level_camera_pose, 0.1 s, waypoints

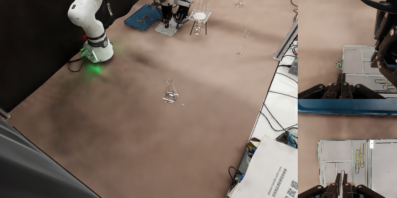R 71 860 1229, 0 100 0, 58 -1 82, 7. L 148 872 1221, -35 77 -53, -83 0 55, 2. Camera 900, -6 82 56, 100 7 0
R518715557500600500558499582007 L537718555465577447417500555002

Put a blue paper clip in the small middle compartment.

R518715557500600500555500583007 L537718555465577447417500556000
